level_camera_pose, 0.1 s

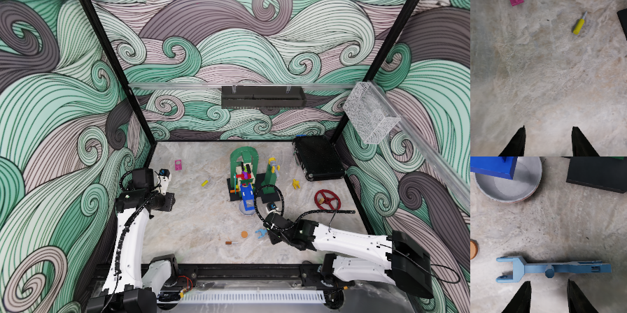R 165 826 296, -17 86 48, 93 -2 37, 37. L -267 698 358, 6 88 46, 99 0 -13, 45. Camera 887, 0 76 64, 100 0 0
R541707324483586548593498537037 L433674340506588546599500487045

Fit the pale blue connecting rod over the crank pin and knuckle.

R541710325483586548592497539038 L433674340506588546599500487046
